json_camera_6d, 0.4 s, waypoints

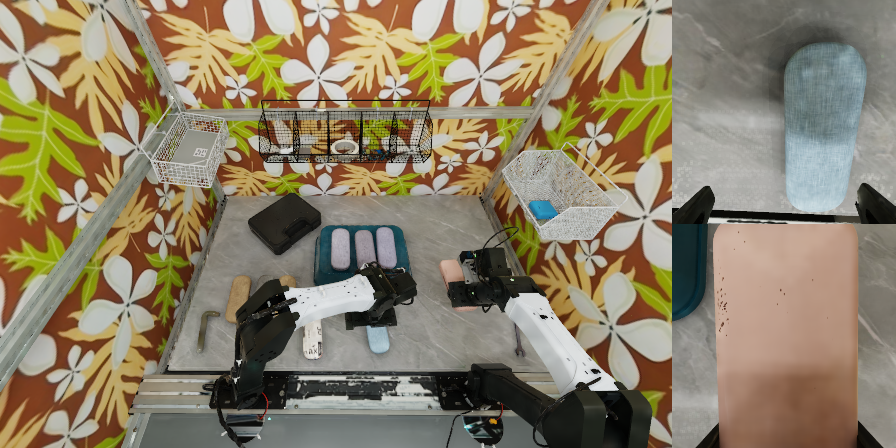R 367 207 807, -2 29 96, 100 -5 3, 67. L 90 277 786, 0 56 83, 100 -7 5, 88. Camera 864, -1 -64 -77
{"right": {"position": [0.367, 0.207, 0.807], "rotation": [-0.053, -0.957, 0.284, 0.998, -0.046, 0.031], "gripper": 0.067}, "left": {"position": [0.090, 0.277, 0.786], "rotation": [-0.082, -0.829, 0.554, 0.997, -0.067, 0.049], "gripper": 0.088}}

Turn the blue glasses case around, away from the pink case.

{"right": {"position": [0.367, 0.207, 0.807], "rotation": [-0.053, -0.957, 0.286, 0.998, -0.046, 0.031], "gripper": 0.051}, "left": {"position": [0.122, 0.281, 0.785], "rotation": [-0.087, -0.766, 0.637, 0.996, -0.069, 0.052], "gripper": 0.088}}
